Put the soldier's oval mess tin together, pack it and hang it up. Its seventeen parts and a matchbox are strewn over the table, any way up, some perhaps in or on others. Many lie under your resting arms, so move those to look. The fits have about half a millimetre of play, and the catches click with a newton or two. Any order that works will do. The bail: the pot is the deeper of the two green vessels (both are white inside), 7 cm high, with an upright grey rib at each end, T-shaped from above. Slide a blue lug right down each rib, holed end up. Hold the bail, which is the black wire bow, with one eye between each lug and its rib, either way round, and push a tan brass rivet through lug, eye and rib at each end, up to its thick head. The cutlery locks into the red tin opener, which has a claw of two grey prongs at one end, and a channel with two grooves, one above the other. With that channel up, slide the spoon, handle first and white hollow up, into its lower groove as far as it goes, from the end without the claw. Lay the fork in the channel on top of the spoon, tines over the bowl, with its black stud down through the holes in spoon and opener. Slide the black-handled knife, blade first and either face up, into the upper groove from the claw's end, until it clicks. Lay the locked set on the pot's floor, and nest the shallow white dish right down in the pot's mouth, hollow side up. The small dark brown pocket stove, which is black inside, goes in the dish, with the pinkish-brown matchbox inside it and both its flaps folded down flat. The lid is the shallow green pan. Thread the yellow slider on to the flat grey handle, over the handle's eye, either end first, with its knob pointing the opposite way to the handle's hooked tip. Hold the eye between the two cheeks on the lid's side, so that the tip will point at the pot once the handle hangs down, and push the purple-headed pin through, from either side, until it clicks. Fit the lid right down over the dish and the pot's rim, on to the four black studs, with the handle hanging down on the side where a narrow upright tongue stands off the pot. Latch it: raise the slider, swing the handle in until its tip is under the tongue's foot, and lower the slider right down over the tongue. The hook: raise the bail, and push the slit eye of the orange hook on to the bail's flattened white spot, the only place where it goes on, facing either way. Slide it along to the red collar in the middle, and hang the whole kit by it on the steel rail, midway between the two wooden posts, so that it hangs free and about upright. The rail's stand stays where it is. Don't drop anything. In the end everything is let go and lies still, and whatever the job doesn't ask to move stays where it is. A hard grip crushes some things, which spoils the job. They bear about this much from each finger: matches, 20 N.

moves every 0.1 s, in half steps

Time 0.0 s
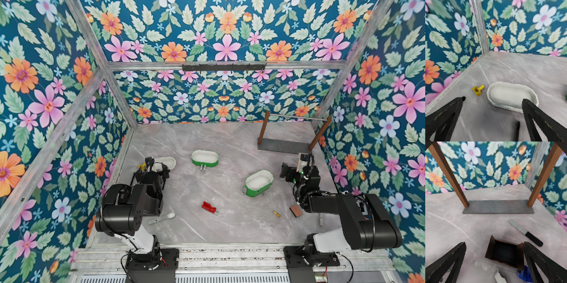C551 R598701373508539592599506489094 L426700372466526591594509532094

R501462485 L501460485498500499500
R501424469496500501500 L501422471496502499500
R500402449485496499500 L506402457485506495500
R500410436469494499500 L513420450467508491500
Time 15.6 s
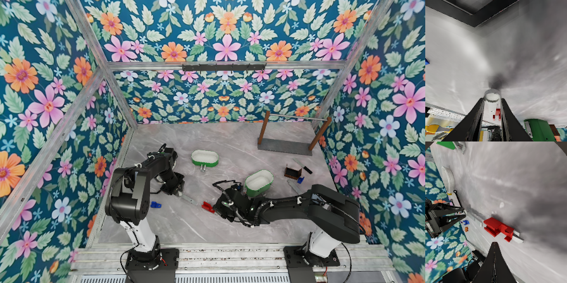C551 R501714326438571532564570468000 L461718343522597487547501588027

L519512502500492498490
L520514497
L520516497
L516510498
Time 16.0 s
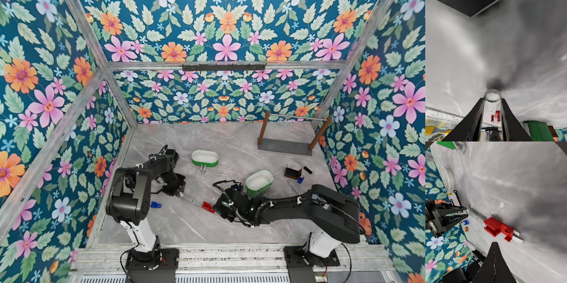C551 R501714326438571532564570468000 L462720343523597488546500589027

L515506501
L513504501
L510502500
L510502500
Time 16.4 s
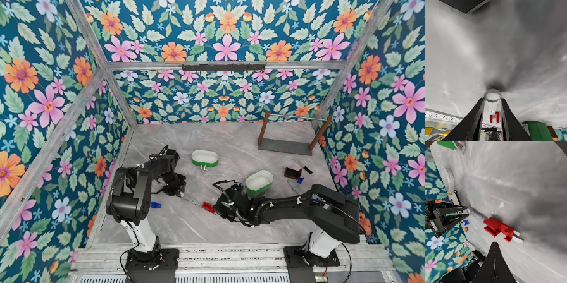C551 R501714326438571532564570468000 L462720343523597488545500589027

L510502498
L508502498
L506500499
L502500501
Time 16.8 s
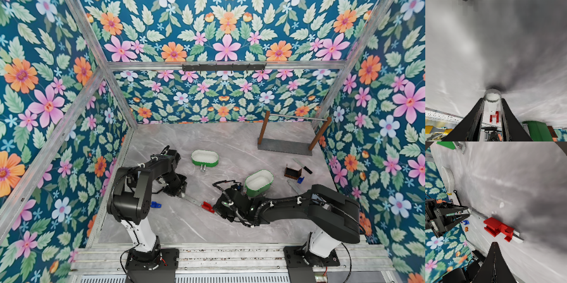C551 R501714326438571532564570468000 L463721343523596488545501589027

hold
hold
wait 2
R496508501
R494516501
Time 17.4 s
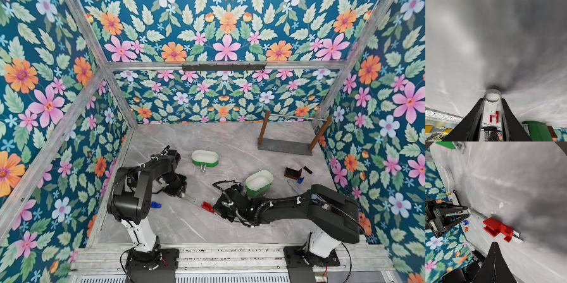C551 R501714326438571532564570468000 L464721343524596487545501589027

R492514502
R491510504
R487504505
R485506506503500505500
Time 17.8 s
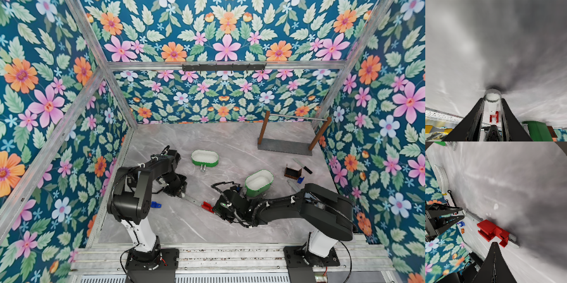C551 R500718326439573531565568467000 L464721343524596487545501589027

R485506508503500505500
R483504508503502505500
R483498508503502505500
R487494507503502505500
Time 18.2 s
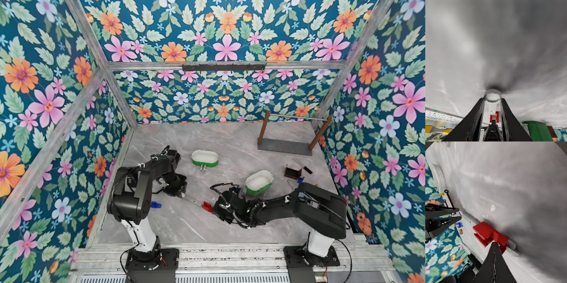C551 R499720326439573531565569467000 L464721343524596487545501589027

R488490509
R490488509
R492490508
R492488508
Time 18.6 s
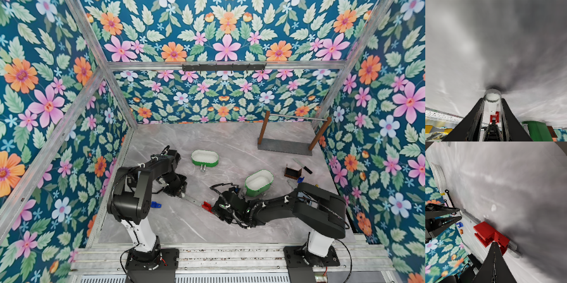C551 R499720326438572532565569468000 L464721343524596487545501589027

R492490508
R494490508
R493492506
R495494503
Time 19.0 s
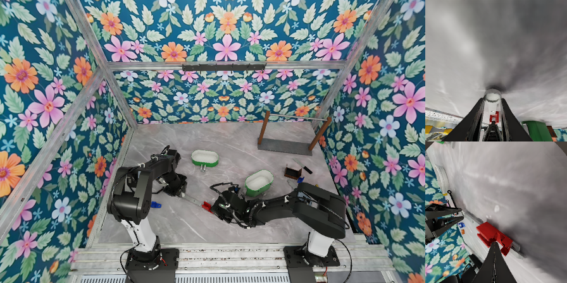C551 R498719326438571533564570468000 L464721343524596488545501589027

R497496503
hold
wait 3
L503500503
L506500509502502500490
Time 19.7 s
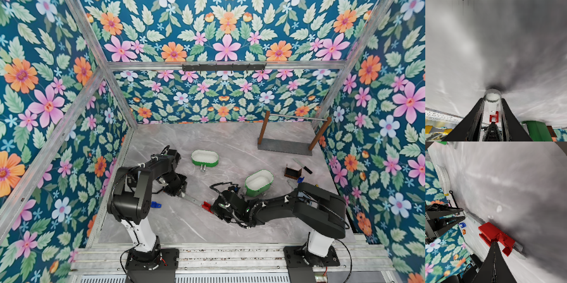C551 R498719327437571533563571468000 L464721343524596488545501589027

L506500507
L503500503
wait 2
L506500499
L509500496
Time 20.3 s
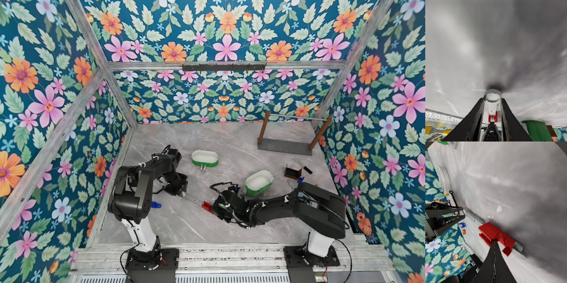C551 R498719327437571533563571468000 L465721344524596488546500589027

L511500495500502498490
L509498496
L505498495
L505496495
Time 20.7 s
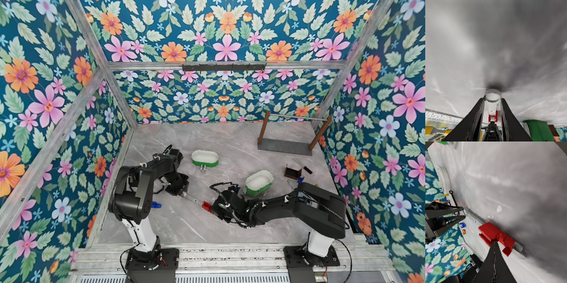C551 R498719327437571533563571468000 L466721344524596488547500588027

L505496495
L505498495
L505498495
L505498495
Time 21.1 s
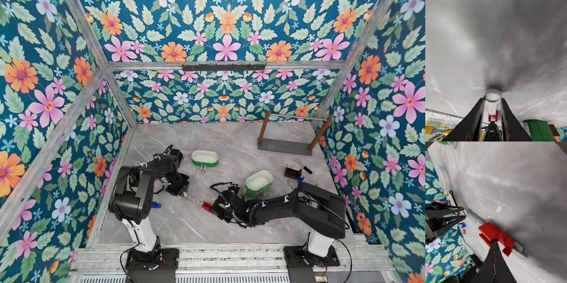C551 R498719327437571533563571468000 L466721344524596488547500588027

L505500495
L505500495
L505502495
L505502495
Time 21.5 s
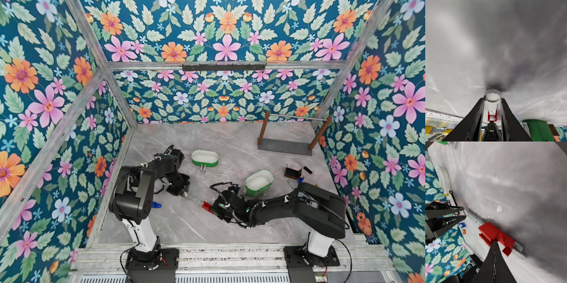C551 R498719327437571533563571468000 L467721344524596488547499588027

L504504493
L504504493
L504502491
L504502489
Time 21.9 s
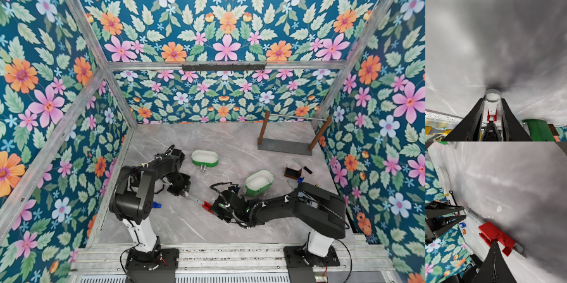C551 R498719327437571533563571468000 L468721344524596488547499588027

L504502489
L506500488
L504500489
L502500489
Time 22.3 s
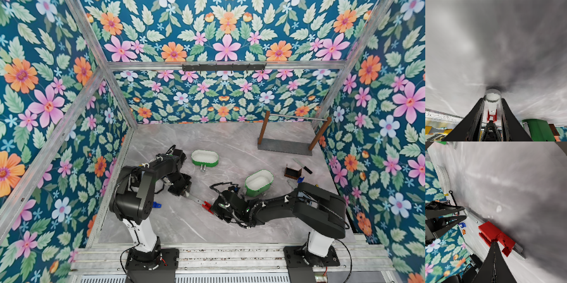C551 R498719327438571533563571468000 L469721343524596488547499588027

L500500490
L498500490
L498500492
L497498495
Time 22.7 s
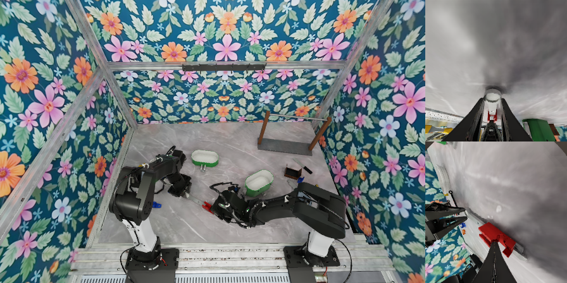C551 R498719327438571533563570468000 L469721342525596487546500589027

hold
hold
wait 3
L504498499
L509498496
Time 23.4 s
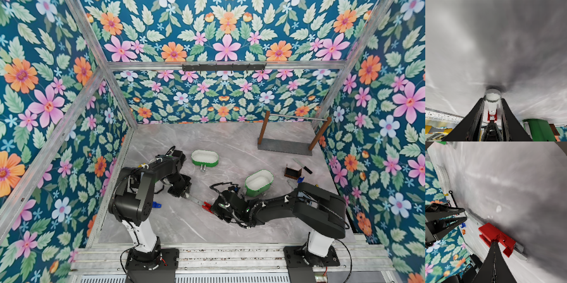C551 R498719327438571533563570468000 L469721342524596488546499589027

L513498495500502500490
L515498492
L517498492498502500490
L515498492
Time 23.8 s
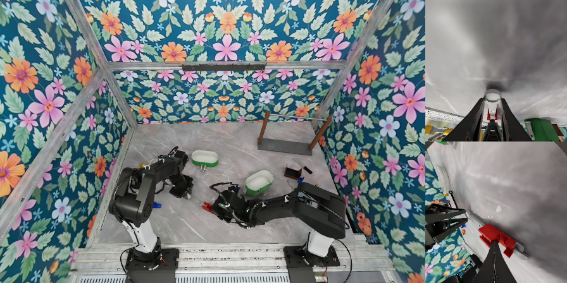C551 R498719327438571533563570468000 L471720341524596487548500588027

L517500492
L519498492
L518500490
L518500490
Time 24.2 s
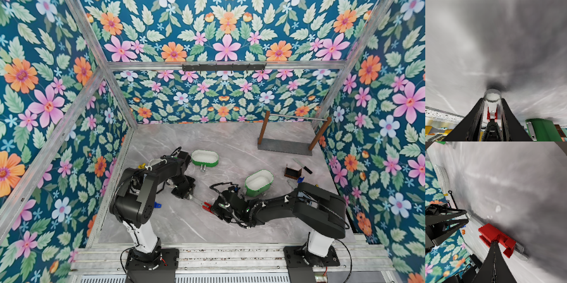C551 R498719327438571533564570468000 L473720340523597487548500588027

L518500490
L518500490
L518500490
L518500490
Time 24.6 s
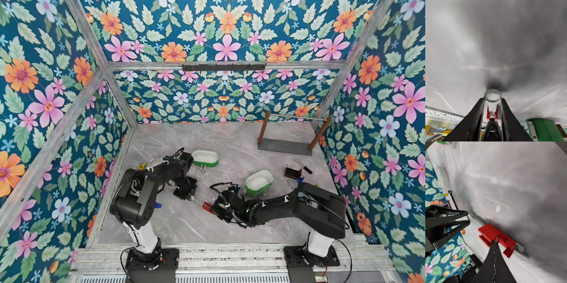C551 R498719327438571533564570468000 L475720339522597487548500588027

L518500490
L520500489
L520500489
L518500490
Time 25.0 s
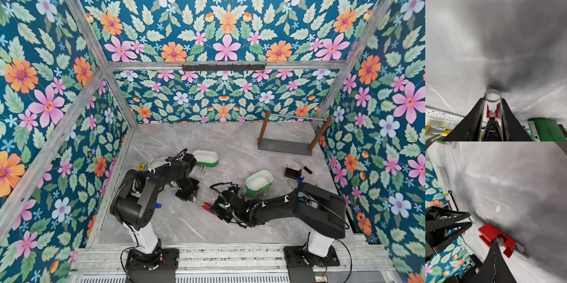C551 R498719327438571533564570468000 L478720337522597487548500587027

L518500490
L518500490
L518500490
L520500489
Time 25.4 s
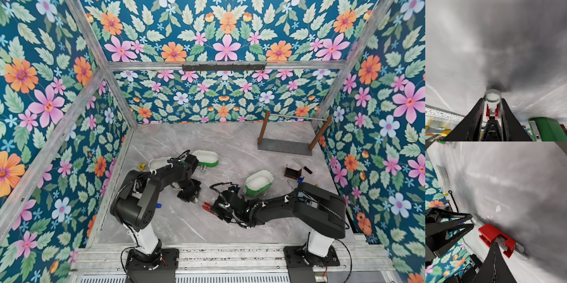C551 R498719327438571533563570468000 L480720336522597488548500588027

L520500489
L520500489
L518500490
L520500489
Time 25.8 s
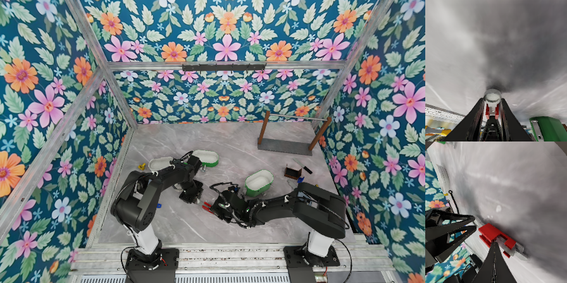C551 R498719327438571533563570468000 L482720335522597487548500588027

L519500492
L519500492
L517500492
L517500492
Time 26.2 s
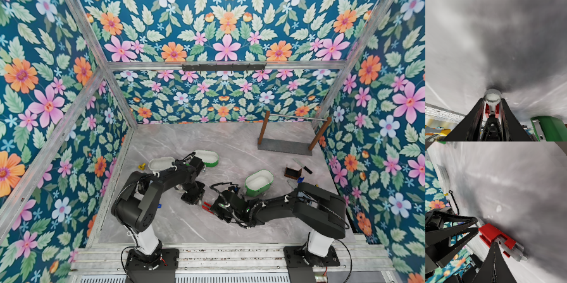C551 R498719327438571533563571468000 L484720334522597487548500588027

L517498494
L517500492
L517500494
L517500494
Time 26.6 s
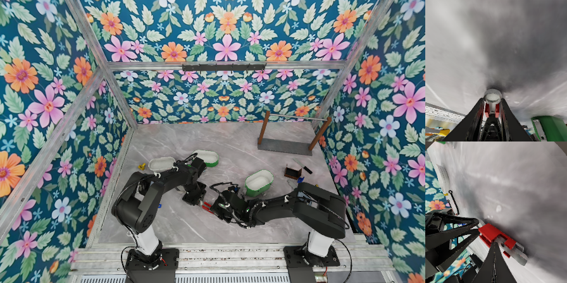C551 R498719327438571533563570468000 L485720333522597488548500588027

L519500492
L519500492
L517500494
L517500494499502494490
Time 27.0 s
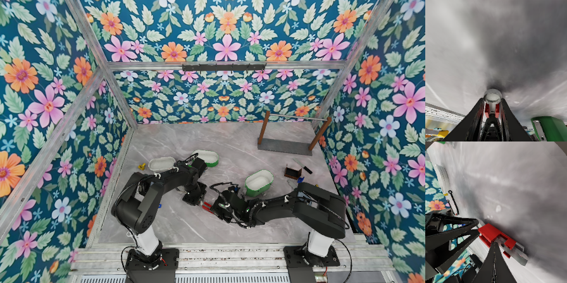C551 R498719326438571533563570468000 L485720333521597488547500588027

L517500494497502495490
L517500494497502495490
L517500494497502495490
L517500494497502495490
L517500494498502492490
L517500494498502492515
L517500494496502493515
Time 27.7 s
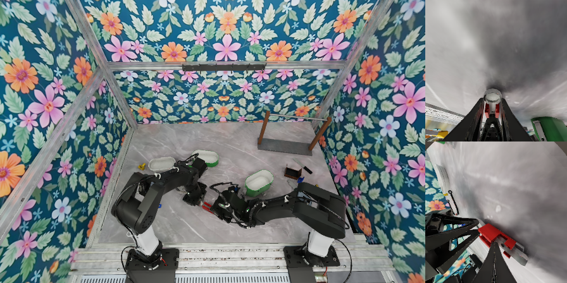C551 R498719326438571533563570468000 L486720333520597488547500588027

L517500494496502493514
hold
L492502508
L489504507
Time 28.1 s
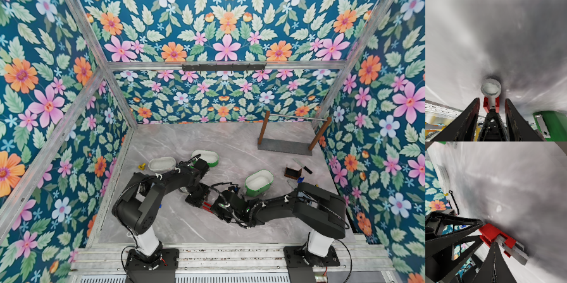C551 R498719327438571533563571468000 L489720331525596486549500587040

L491504506
L491504506
L491504506
L493502504
L495502503
hold
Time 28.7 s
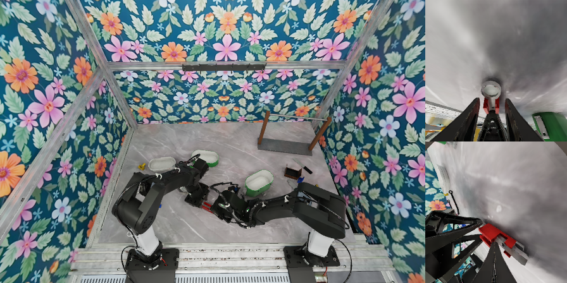C551 R498719327438571533563571468000 L489720331525596486549500587040

hold
hold
hold
hold
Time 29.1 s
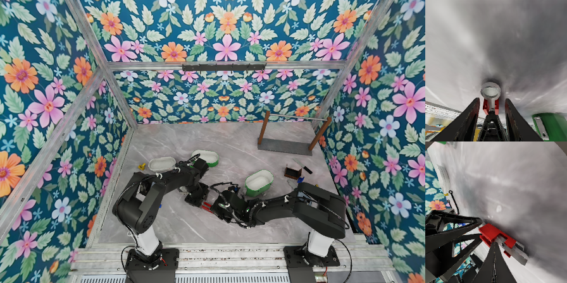C551 R498719327438571533563571468000 L488720332524596487549500587040

hold
hold
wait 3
R517484492 L495474503
R531468484 L487448507
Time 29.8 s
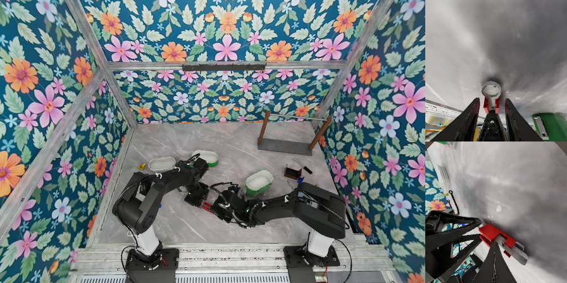C551 R498718326437571533563571468000 L488719332524596486548501588040

R556440483497498497514 L480410494
R576420484494498493507 L478380476
R598416487491496486508 L481372443505510503500
R618430487486494476500 L482378422504520507500
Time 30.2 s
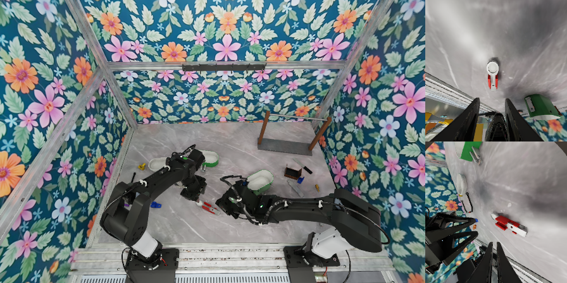C551 R507702327436568535560573468009 L486702331525596490548497587040

R623468482481490470508 L485422417503526514500
R618494477478488468505 L490458422504532518500
R611510474478486468500 L491484436504532518500
R579516469482486475500 L490494459505524513500
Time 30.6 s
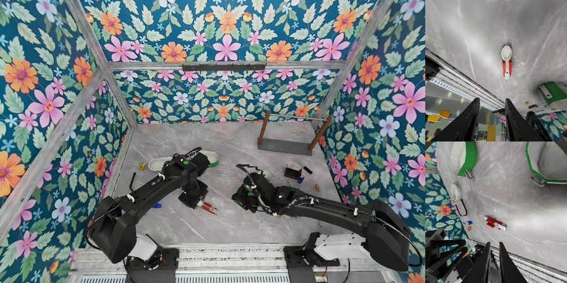C551 R524697329445577531568563464015 L486694321517598489561499579040

R575510470483486479500 L492496465509524510500
R578506476484486483500 L492496465511526512500
R592502481484486483500 L494496458513532511500
R570500482487488489500 L492500467509524510500
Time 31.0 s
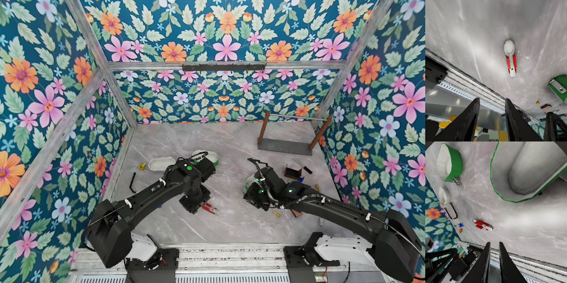C551 R536698330452583527574555462015 L487693317511599491571498570040

R568502474487486487500 L488502468511524510500
R574504474485486487500 L486502468511526512500
R587500478484486485500 L489500462513532513500
R565496479487486489500 L489500472511524510500
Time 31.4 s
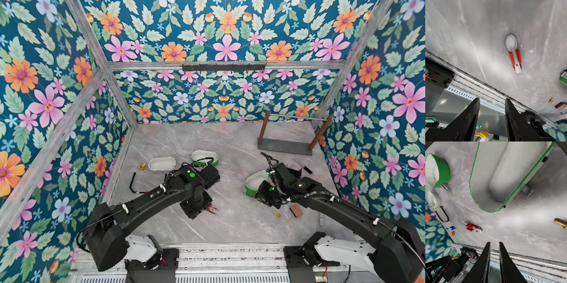C551 R547699330457587523578549460015 L487693313506600494578499562040

R561496471485484489505 L486502475512524509500
R569498471485484489505 L483502473512526509500
R587498476483486488500 L484500467515532511500
R564498475486486491500 L486500475512524509500
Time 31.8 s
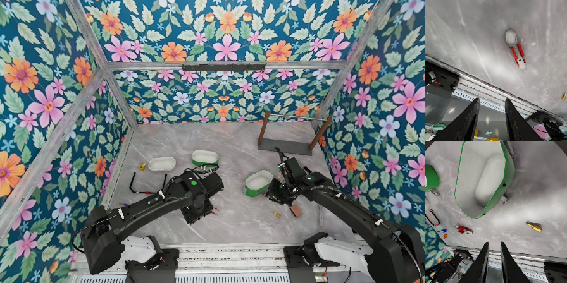C551 R561699332464591519582541459019 L486692308501600500587499550040

R559496470486484491500 L485500479512524509500
R563498469484484491500 L483502479512526509500
R580500473481486490500 L483500473515532511500
R558500474484486493500 L483500479512524509500
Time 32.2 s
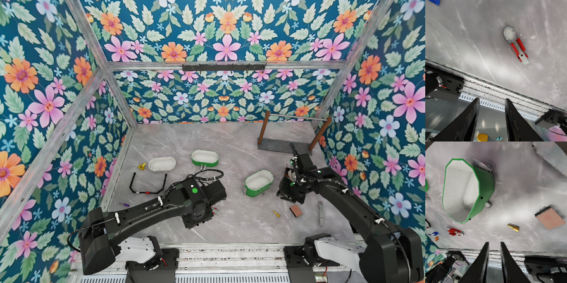C551 R573698332470594515585534459019 L486691305498600505592500538040

R555502471482484494500 L483500481514524509500
R561500471484484491500 L482500484514526509500
R578498476481488490500 L480500478516532509500
R556498475484488493500 L482500486514524507500
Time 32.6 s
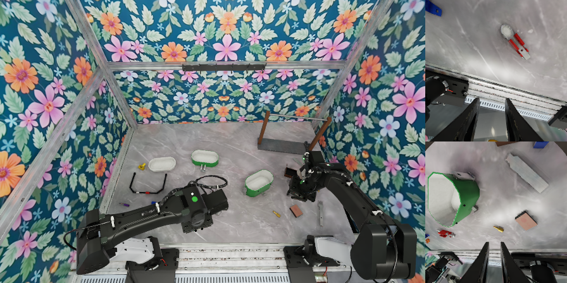C551 R584698332475596510587527459019 L485691302496599511597501526040

R555498473484486491506 L481502488514524507500
R561500471484486491506 L481502490516526509500
R578498476481488488500 L483502488518532508500
R558498476484490491500 L484502491516526507500
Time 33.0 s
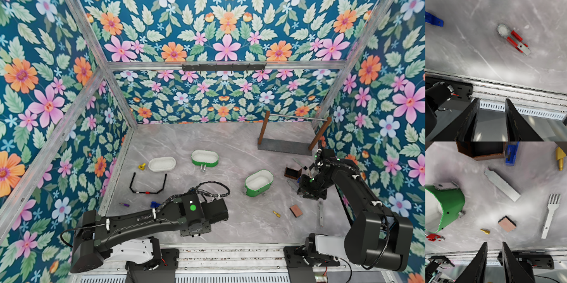C551 R596699333481598506590520460025 L484691300495598518599502513040

R554500475484488491500 L483502498516524507500
R560500474482488492500 L484504500516526509500
R575502476481490490500 L484506500518532508500
R554500477484492493500 L485506499516526507500
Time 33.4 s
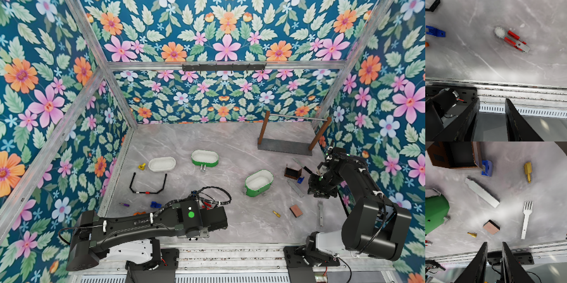C551 R608699333488599501592511462025 L483691299494597524600505501040

R548514476485490495508 L486506503516526507500
R548526476485490495508 L489506507518528506500
R561540482482492494505 L487508507520532506500
R544528486486494495500 L492506508517526502500
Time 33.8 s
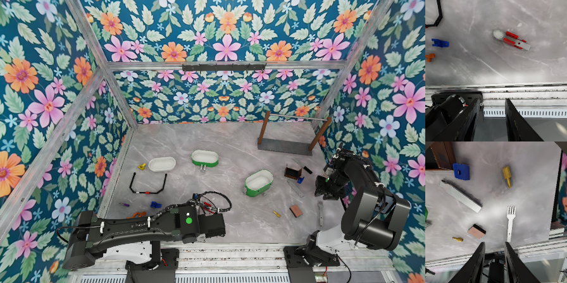C551 R618704332493600495593505463032 L481691299494595530599510489040

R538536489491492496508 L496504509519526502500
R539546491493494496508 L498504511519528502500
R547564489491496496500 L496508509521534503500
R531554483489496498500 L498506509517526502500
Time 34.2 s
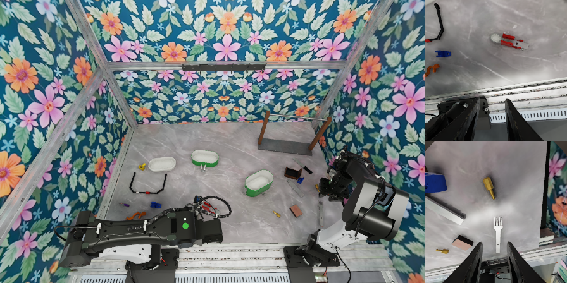C551 R625709333498600494594500465040 L480692299496593536597513479040

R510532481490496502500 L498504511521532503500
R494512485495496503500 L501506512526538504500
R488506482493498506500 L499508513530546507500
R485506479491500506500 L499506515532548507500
